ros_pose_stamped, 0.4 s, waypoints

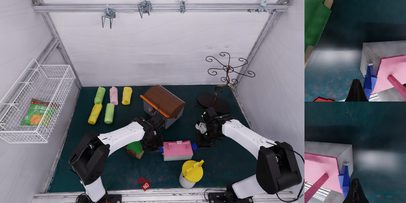R 239 -183 74, -1 31 -95, 1 -95 -31, 0. L 228 32 71, 0 -30 -95, 8 -95 30, 0. Camera -133 63 875, 65 -1 -76, -2 -100 0
right_pose: {position: {x: 0.2391, y: -0.1826, z: 0.0745}, orientation: {x: -0.987, y: -0.004, z: 0.002, w: 0.159}}
right_gripper: {position: 0.0000}
left_pose: {position: {x: 0.2282, y: 0.0321, z: 0.0712}, orientation: {x: 0.988, y: 0.038, z: -0.007, w: 0.151}}
left_gripper: {position: 0.0000}

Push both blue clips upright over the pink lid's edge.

right_pose: {position: {x: 0.2413, y: -0.1652, z: 0.0775}, orientation: {x: -0.982, y: -0.021, z: 0.004, w: 0.188}}
left_pose: {position: {x: 0.2328, y: 0.0094, z: 0.0783}, orientation: {x: 0.982, y: 0.027, z: 0.003, w: 0.187}}
